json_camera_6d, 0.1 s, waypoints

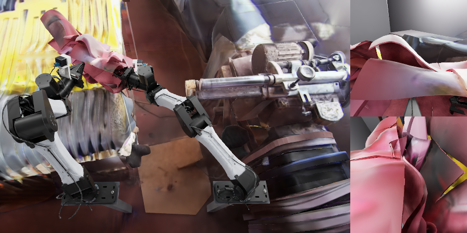R -279 -202 1010, -91 -36 22, 0 51 86, 19. L -393 -219 917, 39 -81 44, 92 37 -15, 0. Camera 887, 1 -46 -89
{"right": {"position": [-0.279, -0.202, 1.010], "rotation": [0.418, -0.783, 0.461, 0.005, 0.509, 0.861], "gripper": 0.019}, "left": {"position": [-0.393, -0.219, 0.917], "rotation": [0.046, -0.464, -0.885, 0.918, 0.369, -0.146], "gripper": 0.000}}

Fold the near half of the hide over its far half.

{"right": {"position": [-0.279, -0.195, 1.014], "rotation": [0.374, -0.843, 0.385, 0.032, 0.427, 0.904], "gripper": 0.000}, "left": {"position": [-0.383, -0.241, 0.935], "rotation": [0.027, -0.540, -0.841, 0.936, 0.309, -0.168], "gripper": 0.000}}
